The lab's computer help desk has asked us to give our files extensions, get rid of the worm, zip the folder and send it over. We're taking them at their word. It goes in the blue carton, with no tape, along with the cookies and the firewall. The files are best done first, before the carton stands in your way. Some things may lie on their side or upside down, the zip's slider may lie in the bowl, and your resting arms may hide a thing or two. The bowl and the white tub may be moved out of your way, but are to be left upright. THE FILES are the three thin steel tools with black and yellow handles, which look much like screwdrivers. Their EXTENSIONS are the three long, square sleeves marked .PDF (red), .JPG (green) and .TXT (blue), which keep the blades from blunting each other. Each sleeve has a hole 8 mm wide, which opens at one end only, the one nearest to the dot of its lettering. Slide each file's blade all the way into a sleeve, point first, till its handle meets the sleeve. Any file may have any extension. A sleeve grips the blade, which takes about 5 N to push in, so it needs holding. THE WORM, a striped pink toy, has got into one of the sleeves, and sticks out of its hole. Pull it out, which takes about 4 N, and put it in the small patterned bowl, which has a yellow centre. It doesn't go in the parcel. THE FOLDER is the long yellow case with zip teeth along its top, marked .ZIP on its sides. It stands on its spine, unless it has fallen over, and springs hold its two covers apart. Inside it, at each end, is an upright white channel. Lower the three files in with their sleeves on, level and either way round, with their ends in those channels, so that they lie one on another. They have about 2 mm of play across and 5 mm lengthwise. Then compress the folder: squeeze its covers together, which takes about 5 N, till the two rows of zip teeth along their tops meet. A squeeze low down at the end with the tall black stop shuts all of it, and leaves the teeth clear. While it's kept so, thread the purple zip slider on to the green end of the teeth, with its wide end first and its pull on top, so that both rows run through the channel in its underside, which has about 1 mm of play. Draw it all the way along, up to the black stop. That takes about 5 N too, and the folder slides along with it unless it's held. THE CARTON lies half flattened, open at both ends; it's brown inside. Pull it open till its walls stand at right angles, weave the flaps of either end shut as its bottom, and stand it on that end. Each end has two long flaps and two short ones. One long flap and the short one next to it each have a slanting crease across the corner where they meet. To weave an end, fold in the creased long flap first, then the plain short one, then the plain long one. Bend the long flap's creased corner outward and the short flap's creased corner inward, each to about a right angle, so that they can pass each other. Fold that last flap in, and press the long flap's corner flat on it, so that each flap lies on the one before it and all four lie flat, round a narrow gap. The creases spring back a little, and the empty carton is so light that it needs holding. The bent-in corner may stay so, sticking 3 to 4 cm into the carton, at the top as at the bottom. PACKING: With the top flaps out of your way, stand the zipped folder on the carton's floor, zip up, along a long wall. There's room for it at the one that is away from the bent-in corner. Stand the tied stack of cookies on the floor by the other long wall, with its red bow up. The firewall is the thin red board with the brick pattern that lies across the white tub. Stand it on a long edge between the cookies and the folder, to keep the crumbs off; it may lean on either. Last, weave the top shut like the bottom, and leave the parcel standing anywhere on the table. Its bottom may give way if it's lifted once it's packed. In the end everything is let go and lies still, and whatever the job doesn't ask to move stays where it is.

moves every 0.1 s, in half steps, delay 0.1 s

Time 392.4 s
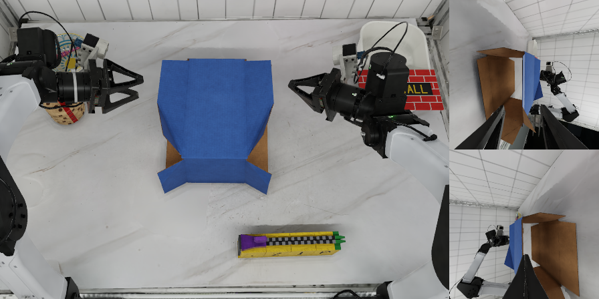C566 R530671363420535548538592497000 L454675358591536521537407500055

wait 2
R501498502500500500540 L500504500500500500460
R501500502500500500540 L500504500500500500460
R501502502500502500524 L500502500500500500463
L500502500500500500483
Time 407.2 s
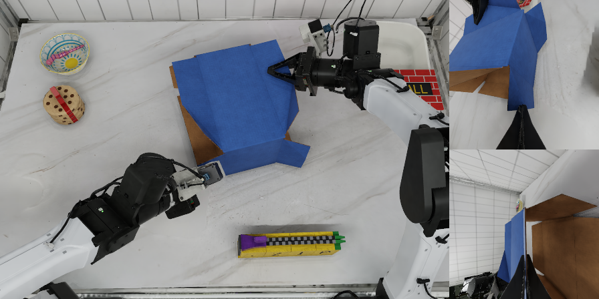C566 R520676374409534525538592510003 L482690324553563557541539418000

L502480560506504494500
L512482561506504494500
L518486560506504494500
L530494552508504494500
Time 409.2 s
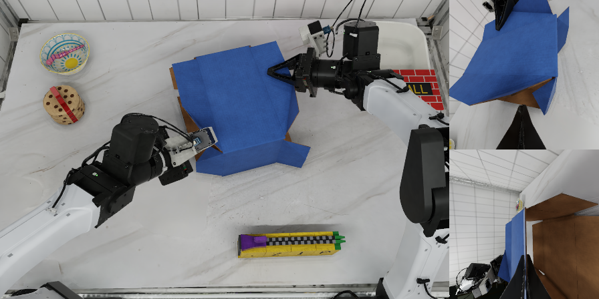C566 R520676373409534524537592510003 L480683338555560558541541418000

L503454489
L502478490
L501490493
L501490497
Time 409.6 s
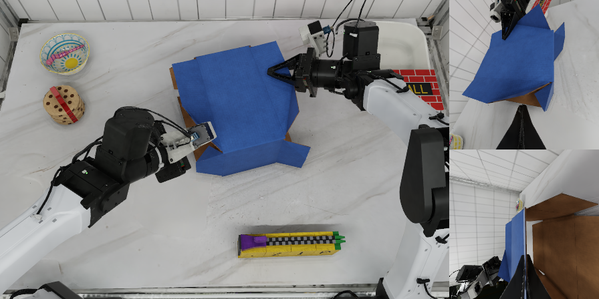C566 R520676373409534524537592510003 L480677336555560557540541418000

L503486501
L504484503
L505482504
L503482505
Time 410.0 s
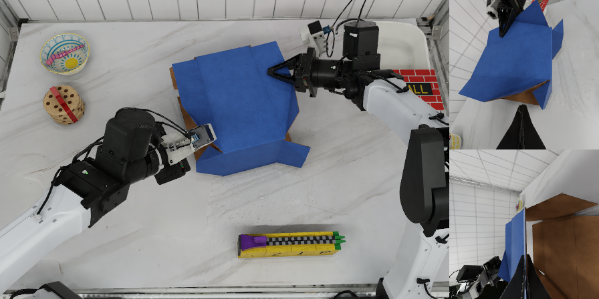C566 R520676373409534524537592510003 L480678336555562556540540417000

L503482505
L503482505
L503482505
L503482505
L505482504
L502488504
L501492502
hold
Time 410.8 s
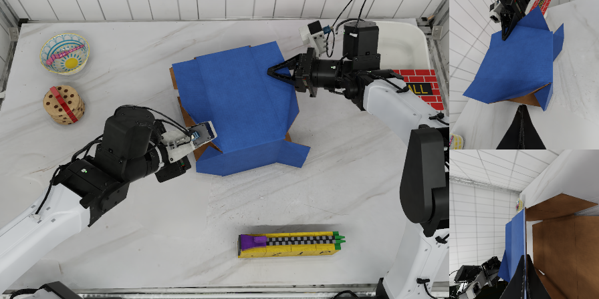C566 R520676373409534524537592510003 L480676336556561557540541418000

hold
L506494490
L514490479
L511492483
L503496492
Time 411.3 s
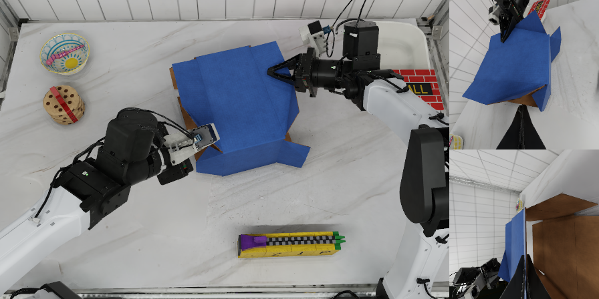C566 R520676373409534524537592510003 L482675334556560557539541418000

L501502506
L508500511
L520492521
L531490529
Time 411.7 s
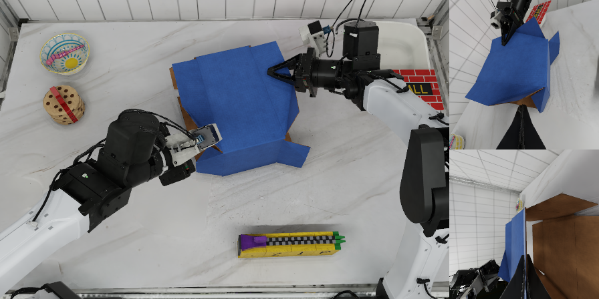C566 R520676373409534524537592510003 L483673334556559558540541418000

L535502531
L534508534
L527512529
L521514523
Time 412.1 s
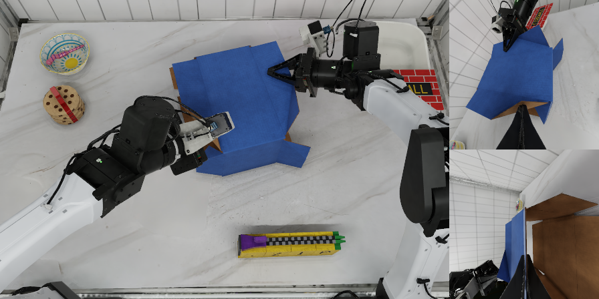C566 R520676373409534524537592510003 L488671338556560557540541418000

L513510516
L509508513
L504502507
L500498500
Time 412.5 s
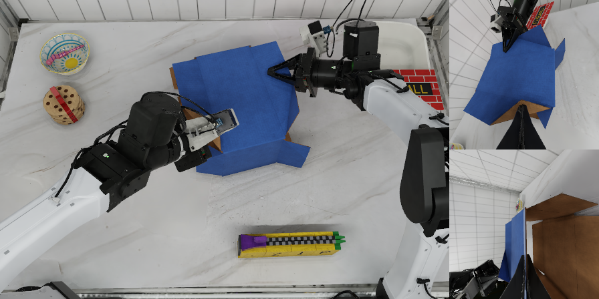C566 R520676373409534524537592510003 L489672340555561557540540418000

L494490492
L485482485
L484480483
L484484483
L485486490
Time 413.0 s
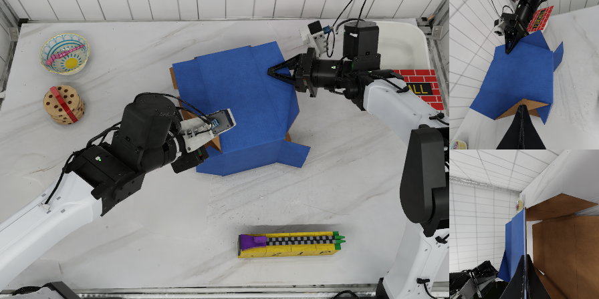C566 R520676373409534524537592510003 L488668338556559558541541418000

L485482492
L483472502490492494500
L481462508485486485500
L478480523471470466500
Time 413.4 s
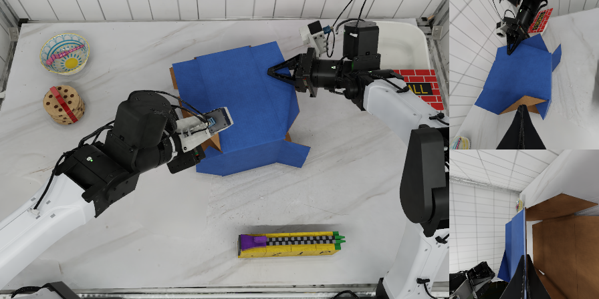C566 R520676373409534524537592510003 L487665337556560557541540418000

L478502532456458451500
L480520540444450437500
L489526547442446429500
L493534551437444424500
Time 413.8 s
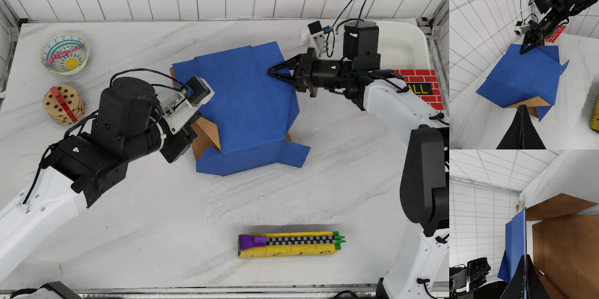C566 R520676373409534524537592510003 L482662341557557559565514425000

L493540551437444423500
L491540552436446421500
L491538552437446420500
L491536552436446418500
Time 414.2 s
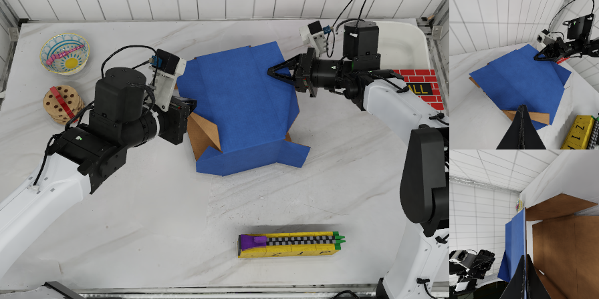C566 R520676373409534524537592510003 L481667347559554560580468449000

L491536552436448418500
L490534553436448418500
L488536554435450416500
L488536549437454420500
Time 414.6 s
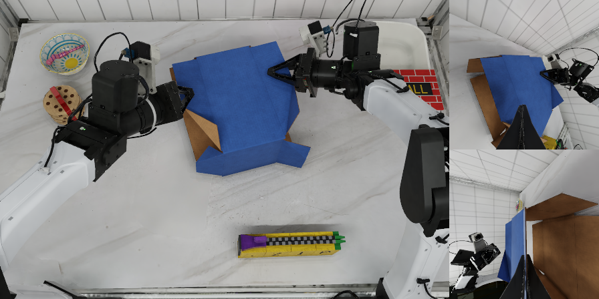C566 R520676373409534524537592510003 L481671353562548561569428487000

L487536548439456424500
L489530535452466439500
L492526527463474452500
L495520516477486469500
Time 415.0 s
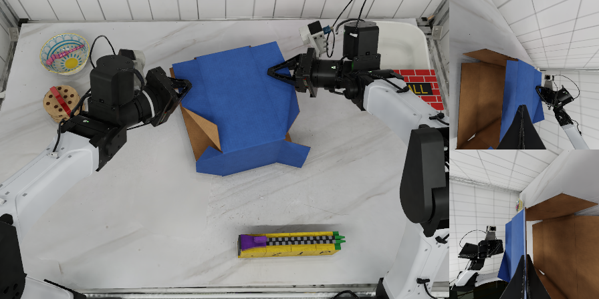C566 R520676373409534524537592510003 L481673359565544563540411521000

L496520509486492482500
L495524507491496491500
L494524506495498496500
L494526506
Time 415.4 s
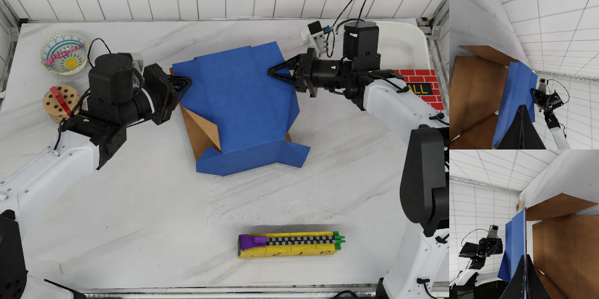C566 R520676373409534524537592510003 L482672360566541563530409528000

L493528504
L493528504
L495530503
L494532501
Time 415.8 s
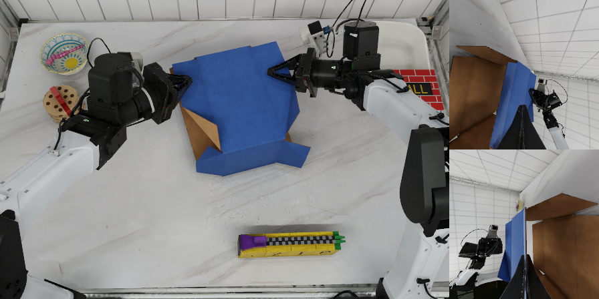C566 R520676373409534524537592510003 L482671360566540564529408528000

R502498504 L492532502
R502498504 L492532502
L494532501
L494532501
L492532502
L492532502
L497526506
L498520510
L498520510
L498518510
L495530507
L491540505
L484558504
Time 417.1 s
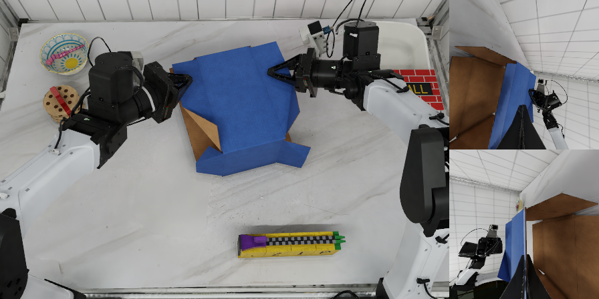C566 R520676373409534524537592510003 L482671361566540564529408528000

L479572502
L480584501
R500498504 L486584503
L498574505
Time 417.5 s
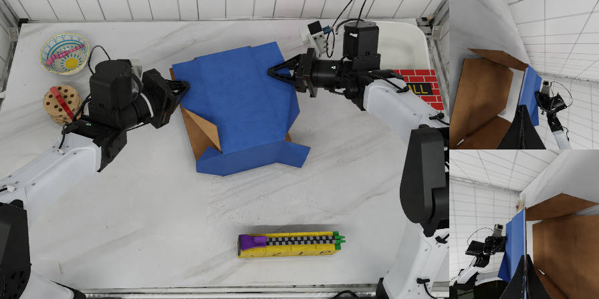C566 R520676373409534524537592510003 L480678361566541563529409529000

L506574506
R502498504 L515576508
R502498504 L525578505
R500498504 L534574505493500504500
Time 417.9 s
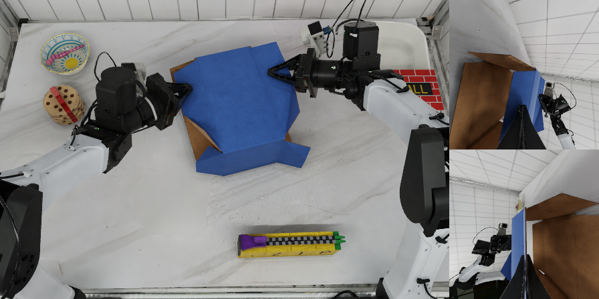C566 R520676373409535524537592509003 L481684363566538564528408526000

R499496503 L544568502490500503500
R500496504 L539556502492500502500
R500496504 L535548502492500502500
R500496504 L524542499493502504500
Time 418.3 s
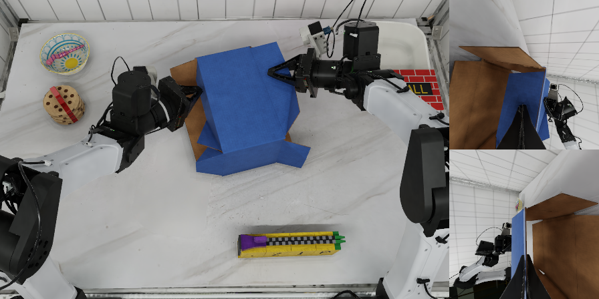C566 R520677373409535524538592509003 L486688365566538565527408527000

R500496504 L520534496495502503500
R499496503 L503528492495504503500
R499496503 L488528486495504503500
R497496504 L480528483495504503500
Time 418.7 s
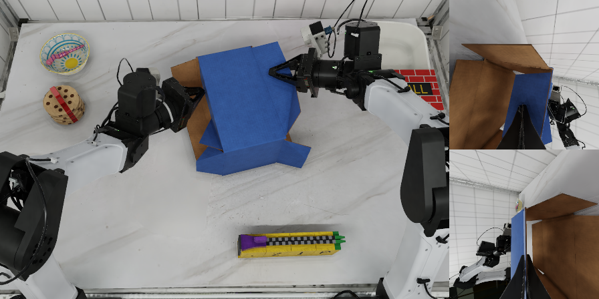C566 R521677373409535524538592509003 L487690365565540565528408528000

R497496504 L472530481495506503500
R497496504 L460526476496506502500
R497496504 L448516478
R497496504 L431508476
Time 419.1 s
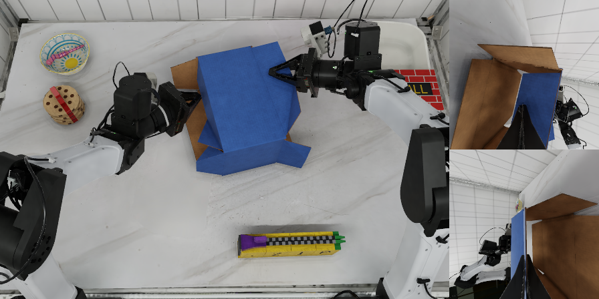C566 R521677373409535524537592509003 L485693364565542563528409531000

R497496504 L421502474
R497496504 L417504471504504503500
R497496504 L434514494494514497500
R499496503 L450522517482522491500
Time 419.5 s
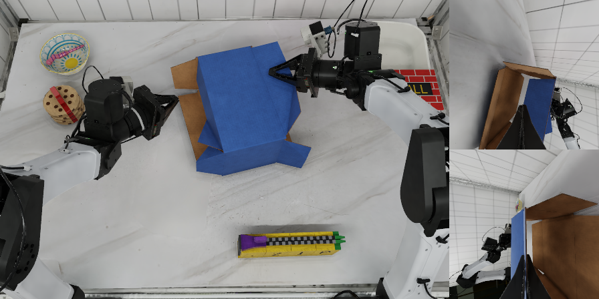C566 R521676373409534524537592509003 L471692362564541565527409531000

R497498504 L470528541473530487500
R497496504 L481540551467534484500
R499496503 L489552540461536482500
R499498503 L493558529458534481500
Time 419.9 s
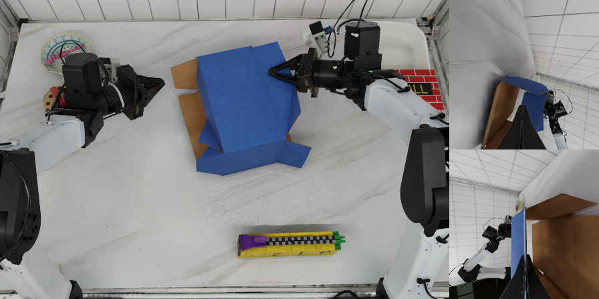C566 R521676373409534524537592509003 L465690373572541555524410536000

R497496504 L491554521459532483500
R497498504 L490550519461530482500
R499498503 L489548513462528484500
R497498504 L489550508464524483500
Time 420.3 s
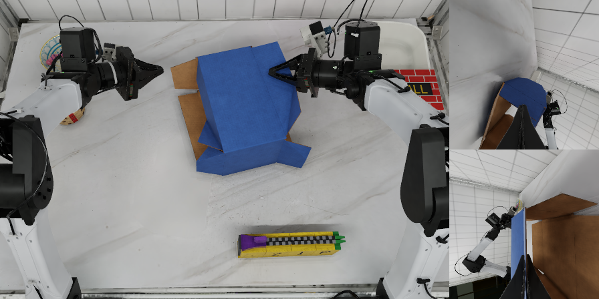C566 R521676373409534524537592509003 L463693382582542540523414545000

R499498503 L495550498465522485500
R499498503 L498548492467520486500
R497498504 L515542490474514489500
R497498504 L526538489479510491500
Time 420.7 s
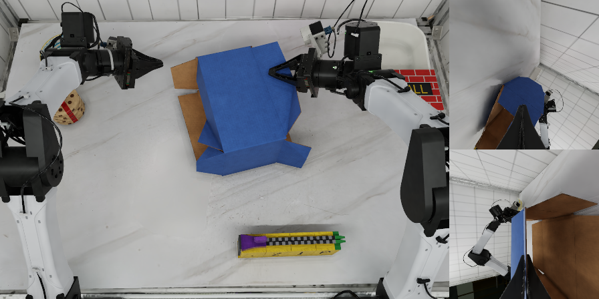C566 R521676373409534524537592509003 L462694387587542528523418552000

R500498504 L531536490483508493500
R497498504 L534532496486506494500
R497498504 L531532495487506493500
R500498504 L525536491486504494500
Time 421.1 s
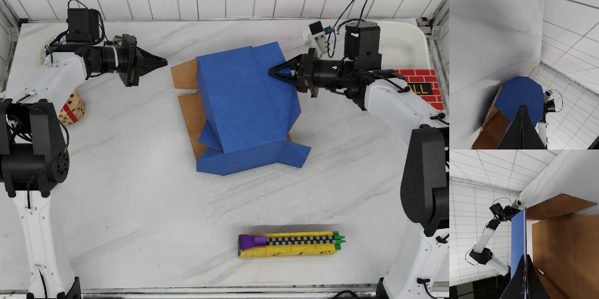C566 R521676373409534524537592509003 L464694388587541526523419554000

R498498505 L518536495488502495500
R498498505 L518534500491502496500
R497498504 L521532500491502496500
R500498504 L523534501492502497500
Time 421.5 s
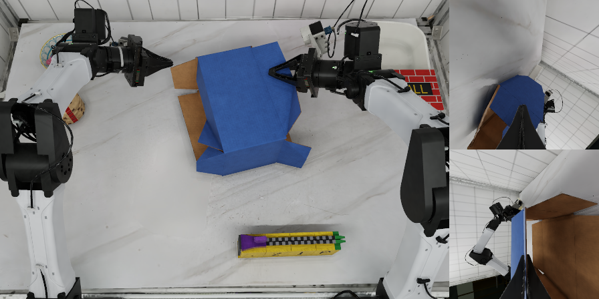C566 R521676373409534524537592509003 L467694388588541524522420556000

R498498505 L518534500492502497500
R498498505 L511536499492500497500
R498498505 L502536499492500497500
R500498504 L499538498493500499500
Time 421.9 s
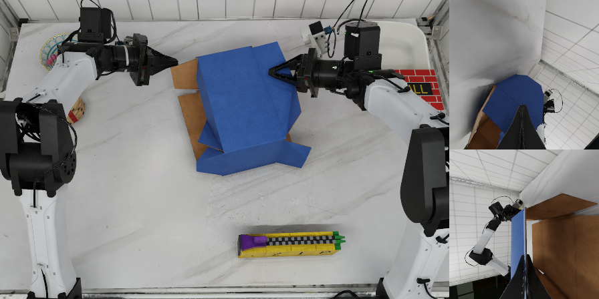C566 R521676373409534524537592509003 L470694388589540523522420556000

R500498504 L500540496493500499500
R498498505 L500540496493500499500
R498498505 L500540496493500499500
R498498505 L499540494491502500500
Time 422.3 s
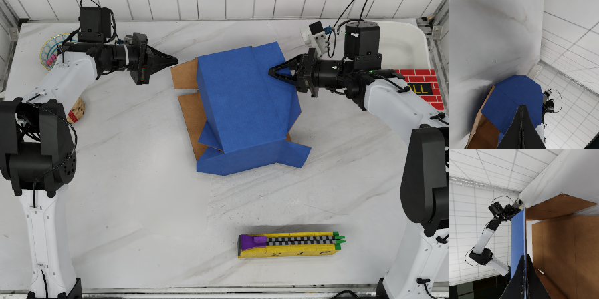C566 R521676373409534524537592509003 L470694389589540524521419555000

R500498504 L499542494490502498500
R498498505 L499542494490502498500
R498498505 L499542494491500500500
R498498505 L499540494491502500500
R500498504 L499540494491502500500
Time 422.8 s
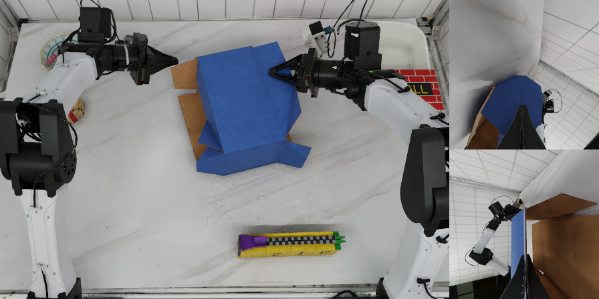C566 R521676373409534524537592509003 L470694389589540524521419555000

R498498505 L499540494491500500500
R498498505 L499540494491500500500
R498498505 L499540494491502500500
R498498505 L500500500500500500500
R498498505
R500498504
R500498504
R498498505
R498498505 L500500500
R500498504
R500498504
R498498505
R498498505
R498498505
R500498504
R498498505
R498498505
R500498504
R500498504
R498498505
R500498504
R498498505
R498498505
R498498505
R498498505 L499510498
R498498505 L501516497496500500500
R500498504 L500522496
R498498505 L500522496
R500498504 L500528496493500499500
R498498505 L499534494493500499500
R498498505 L499540494491502500500
R500498504 L498542492491502500500
R498498505 L499542494491502500500
R498498505 L499538494493502499500
R500498504 L500536496493502499500
R498498505 L500532496
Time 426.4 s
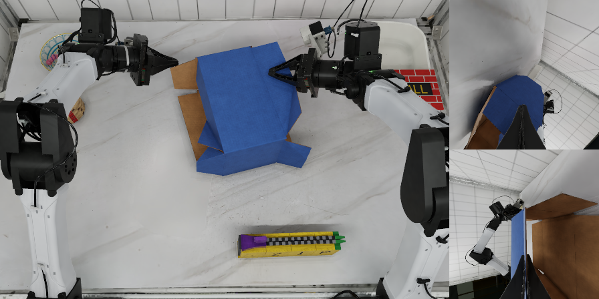C566 R521676373409534524537592509003 L470695388589540523521420556000

R498498505 L500532496
R498498505 L500532496
R498498505 L500532496
R498498505 L500530496
R500498504 L498532496
R498498505 L500532496
R498498505 L500532496
R500498504 L498532496
R498498505 L498532496
R498498505 L500530496
R498498505 L500520496
R498498505 L498508496
R498498505 L502508490
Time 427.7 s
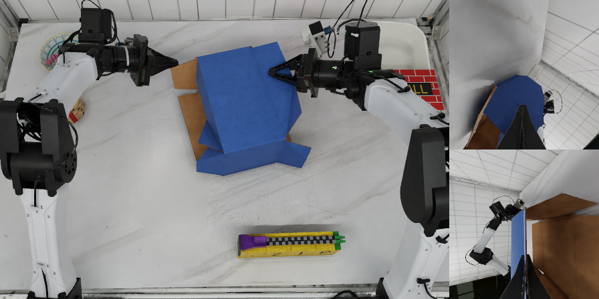C566 R521676373409534524537592509003 L470695388589540523521421557000

R498498505 L503510485
R498498505 L508516469
R498498505 L511514453
R498498505 L517502446
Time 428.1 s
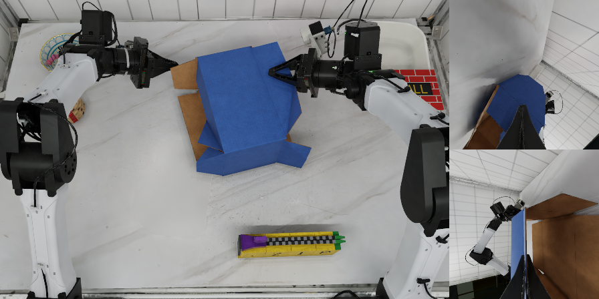C566 R521676373409534524537592509003 L470696387589541522521422559000

R498498505 L519482451508500498500
R498498505 L523474458511500499500
R498498505 L529478460511500499500
R498498505 L536486465508500498500
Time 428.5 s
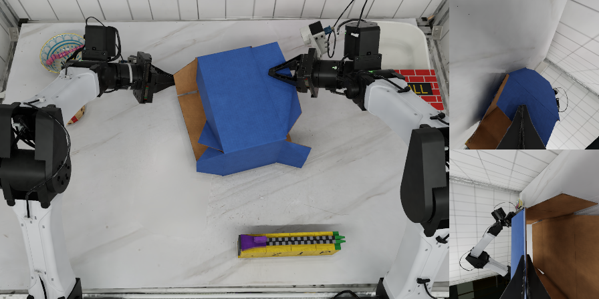C566 R521676373409534524537592509003 L472698378589542520522424561000

R500498504 L541492467506500499500
R498498505 L546494476
R500498504 L551494480
R498498505 L548494488
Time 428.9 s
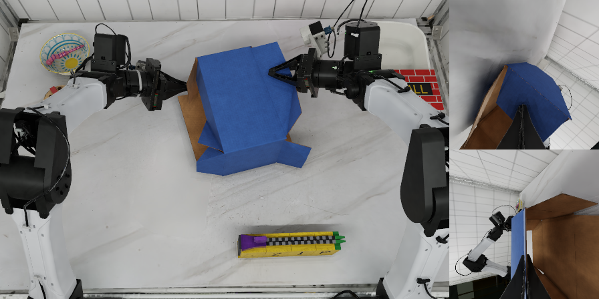C566 R521676373409534524537592509003 L478697373588542521522423560000

R500498504 L544494493
R500498504 L532494492
R500498504 L523494492
R498498505 L504494486503504496500
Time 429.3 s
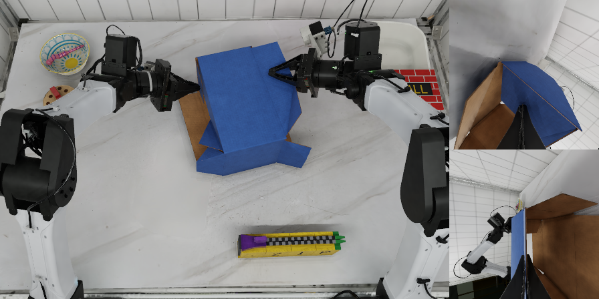C566 R521676373409534524537592509003 L483697373588542523522423560000

R498498505 L492492484504504495500
R498498505 L483492482504504495500
R498498505 L475490479505504497500
R498496505 L473496471513510502500
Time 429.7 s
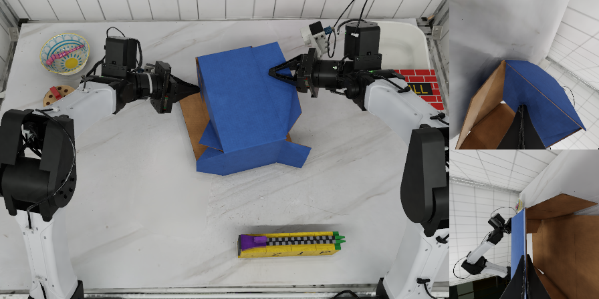C566 R521676373409534524537592509003 L483698372588543522522424561000

R498498505 L468504460520514508500
R498498505 L461520444526520516500
R498498505 L457534428532524522500
R498498505 L454540422536528526500
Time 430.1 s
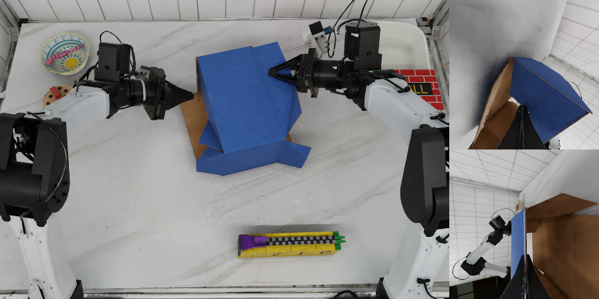C566 R521676373409534524537592509003 L479700367587545521529420553000

R498496505 L453544423540528529500
R498498505 L451544429544528531500
R498498505 L449546430545528533500
R498498505 L468548444540524529500
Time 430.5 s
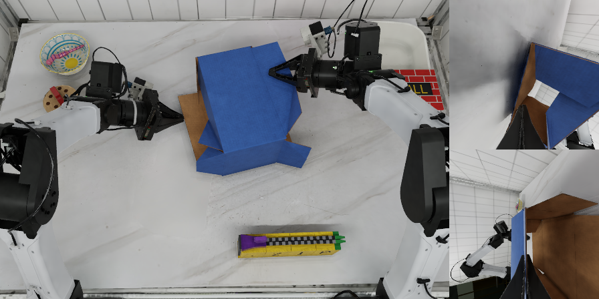C566 R521676373409534524537592509003 L472706355583553518545418535000

R498496505 L487550459533520523500
R498498505 L510546481524514515500
R498498505 L520536496518508509500
R498498505 L527530504514506504500
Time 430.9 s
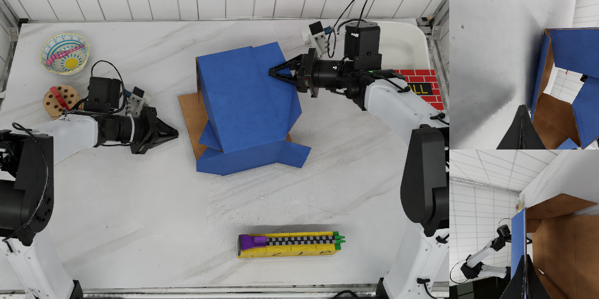C566 R521676373409534524537592509003 L469712350579559518555419522000

R498498505 L523534501506504503500
R498496505 L515542499
R498496505 L512540496
R498498505 L512536496
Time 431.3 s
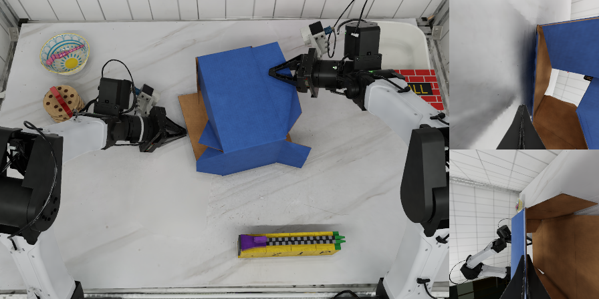C566 R521676373409534524537592509003 L474714351579558519557419515000

R498498505 L512532498
R498498505 L513532500
R498496505 L511532499
R498496505 L505528497
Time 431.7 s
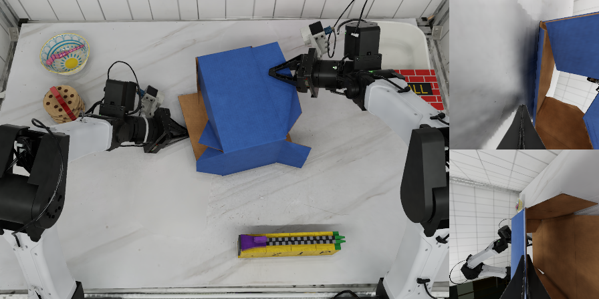C566 R521676373409534524537592509003 L476716352579559519557419515000

R498498505 L502522499
R498498505 L501520497
R498498505 L501520497
R498498505 L501520497
